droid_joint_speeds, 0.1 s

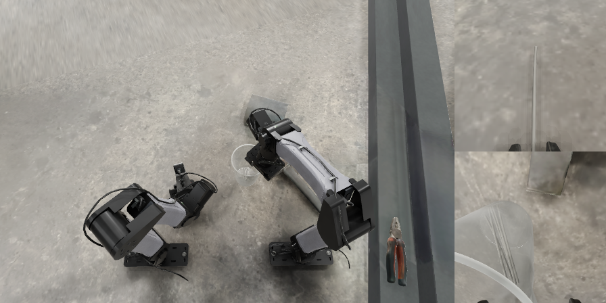R joints 26 86 70 -69 -1 72, 244 -103 137, 6 6 -100, -72 -68 -9, 55. L joints -44 84 12 15 -45 -48, 251 164 13, 77 25 -59, 30 -95 -2, 19. Camera -123 17 952, 47 -1 -88, -1 -100 1

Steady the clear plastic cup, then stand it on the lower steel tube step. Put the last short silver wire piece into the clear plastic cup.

[-0.01, 0.02, 0.02, -0.02, 0.01, -0.02, 0.86, 0.00, 0.00, 0.01, -0.03, 0.01, 0.00, 0.97]
